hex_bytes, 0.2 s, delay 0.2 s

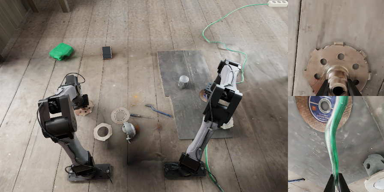R 384 800 507, -5 99 -9, 81 -1 -58, 7. L -343 872 503, -6 97 23, 97 0 25, 30. Camera 891, 2 83 55, 100 -2 0

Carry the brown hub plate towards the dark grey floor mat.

81286868B8098FB7B2FFF8448306E67FE7EA800FFF
